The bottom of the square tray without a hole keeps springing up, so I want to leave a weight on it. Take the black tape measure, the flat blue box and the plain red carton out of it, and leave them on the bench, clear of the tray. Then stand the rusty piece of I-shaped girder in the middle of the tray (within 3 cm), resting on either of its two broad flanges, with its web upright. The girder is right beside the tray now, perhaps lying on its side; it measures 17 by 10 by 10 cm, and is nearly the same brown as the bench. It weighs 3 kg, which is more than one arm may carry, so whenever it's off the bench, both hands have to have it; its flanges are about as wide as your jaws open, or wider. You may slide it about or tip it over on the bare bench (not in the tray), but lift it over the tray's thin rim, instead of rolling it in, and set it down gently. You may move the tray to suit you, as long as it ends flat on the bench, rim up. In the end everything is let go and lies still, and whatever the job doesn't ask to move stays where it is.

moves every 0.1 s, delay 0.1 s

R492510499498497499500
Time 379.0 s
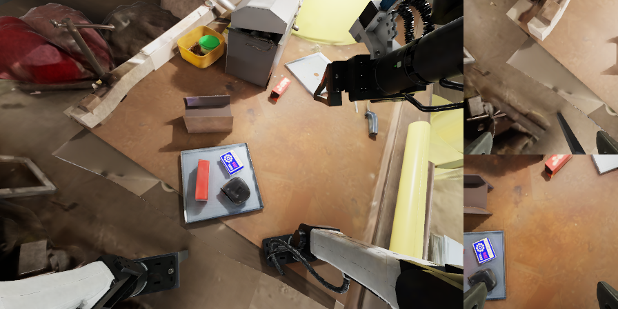C564 R561563314493586550599500513094 L396565290493589545599499517094

R483519498496494499500
R474529497495493498500
R472530497497494498500
R472528497500496498500
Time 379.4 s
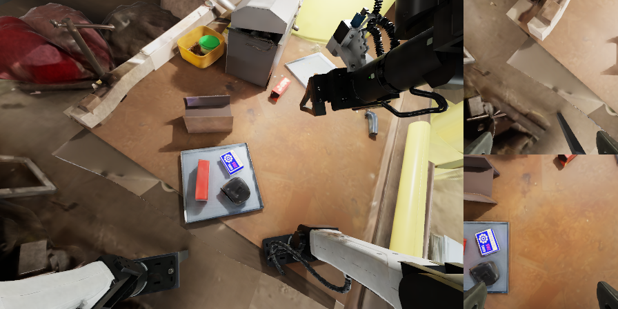C564 R553573313490591540597501523094 L396565290493589545599499517094

R483514499503499499500
R483512500504500499494
R481515501504500499494
R474524498502498499500
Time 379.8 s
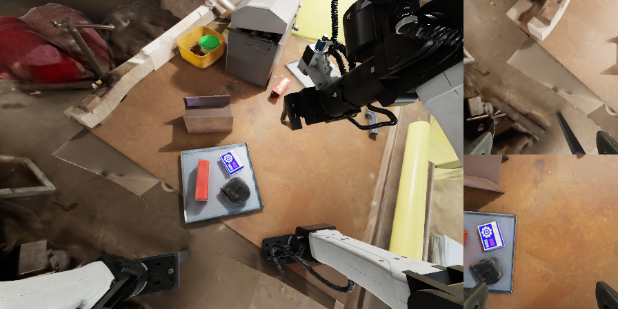C564 R546581312489592538596500528089 L396565290493589545599499517094

R481517499
R481516501503500500500
R479517502503500500500
R474524500501498500500
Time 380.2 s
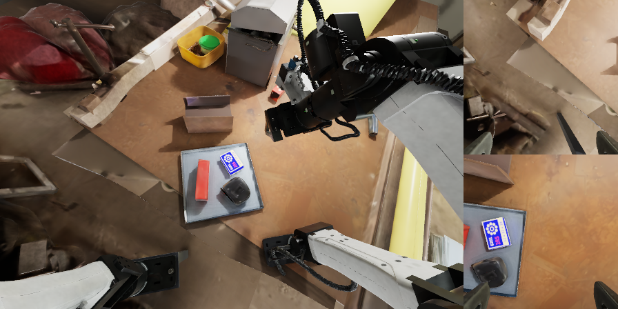C564 R538589310489593534594500533089 L396565290493589545599499517094

R480518500
R480520502501500500495
R478525503501499499495
R473532501499498499500
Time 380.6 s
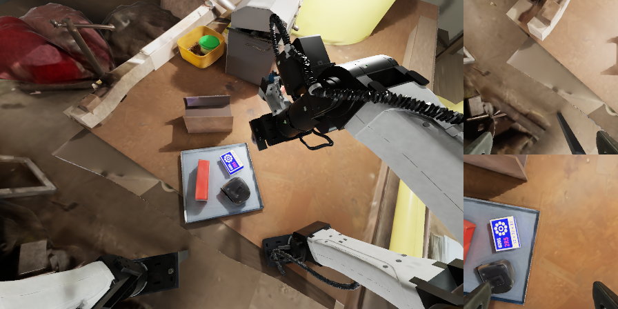C564 R531596309487594533593500537085 L396565290493589545599499517094

R479526502
R479525503499500499500
R477526503500499499500
R472533501498498499500
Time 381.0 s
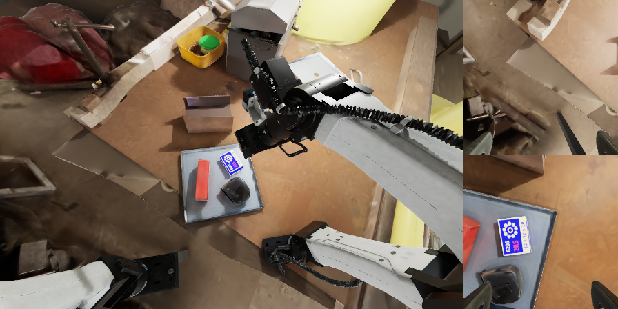C564 R523605308487595529591500542085 L396565290493589545599499517094

R479527500
R482524502499499499500
R484521502500499500500
R484523501499498499500
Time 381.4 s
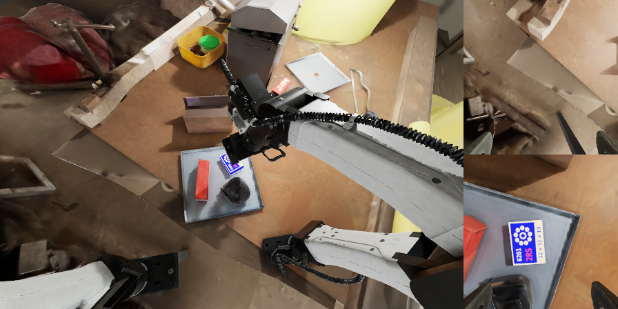C564 R517613308486596526589501545085 L396565290493589545599499517094

R487523500
R489518500499499499500
R492515500
R494513500499500499500
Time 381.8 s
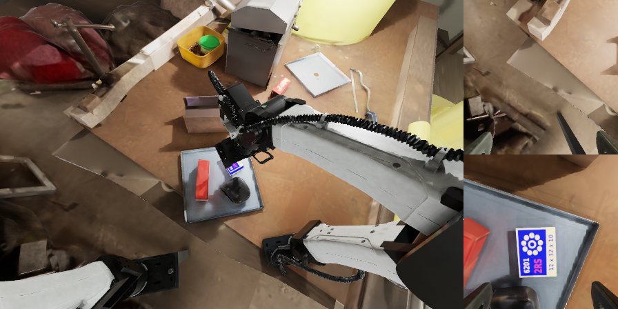C564 R513619308486596524588501548085 L396565290493589545599499517094

R496514499
R497514498498499499500
R498514497
R498513497
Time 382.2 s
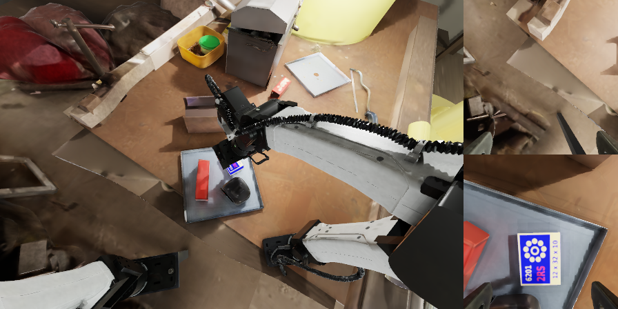C564 R512622308487596523587501548085 L396565290493589545599499517094

R497511497
R498508497
R498506497
R499506496
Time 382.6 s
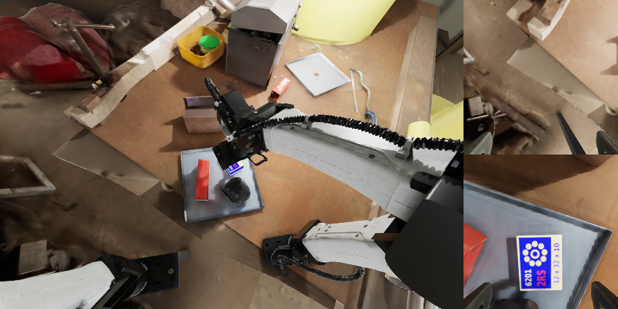C564 R512623308486596523587501549085 L396565290493589545599499517094

R499506496
R499506495
R499505496
R500503498
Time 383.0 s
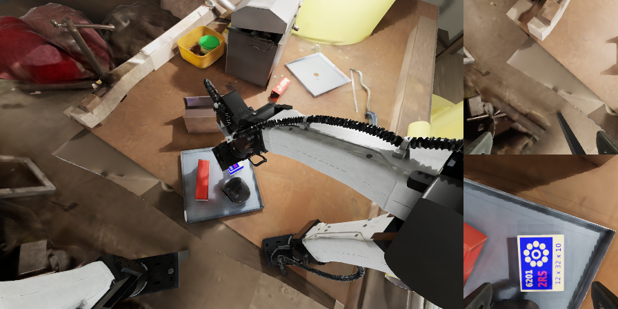C564 R512624307487597522587500549085 L396565290493589545599499517094

hold
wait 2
R499509502499500500500
R497516504
R497517504
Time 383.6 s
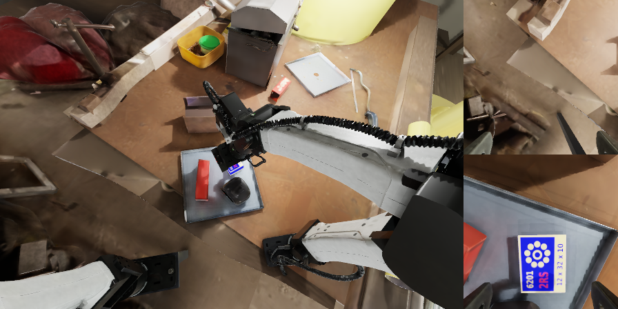C564 R511627307488597521587500549085 L396565290493589545599499517094

R498515504
R498510505502499501500
R498509505
R498509504
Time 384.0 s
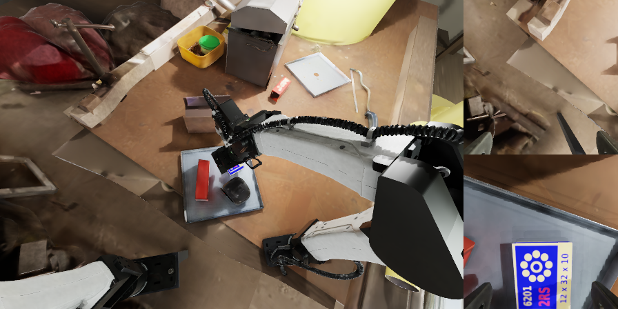C564 R511632308488597521587500549085 L396565290493589545599499517094

R498506504
R499506503
R499506503
R500508502
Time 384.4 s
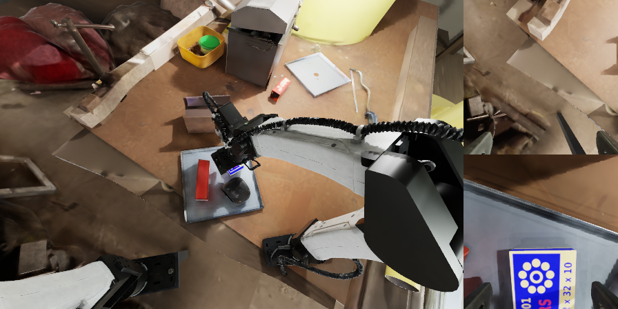C564 R511634308487597522587500549085 L396565290493589545599499517094

R500506502
R500503502
R499500502
hold
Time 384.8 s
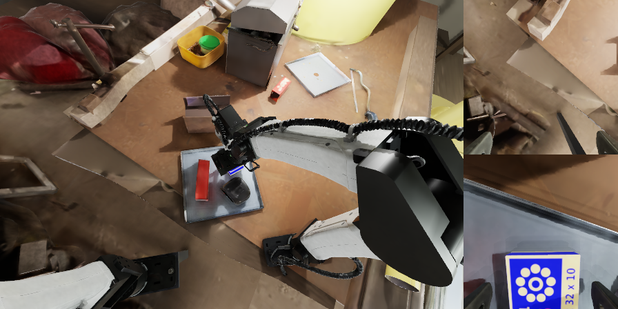C564 R511636308487597522587500549085 L396565290493589545599499517094

hold
hold
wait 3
R500500501500499500460
R500500501500499500460
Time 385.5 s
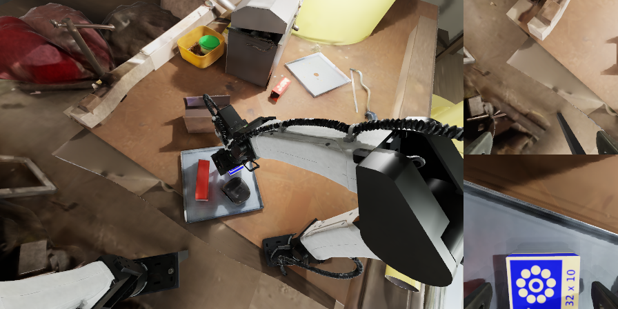C564 R511636308487597522587500550066 L396565290493589545599499517094

R501500501500499500467
R500500501500500500482
R500500500500500500482
R500500500500500500482
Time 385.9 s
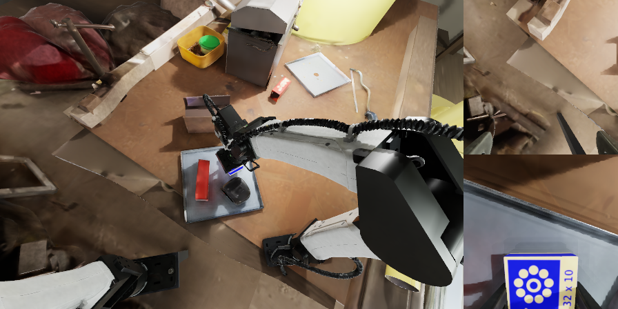C564 R511636308487597522586500550052 L396565290493589545599499517094

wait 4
R503485501 L510506500499501500500
R506471503 L520511500
R505470502 L519509499
R516467509 L525505499501501502494
R528468512 L528504500502500504494
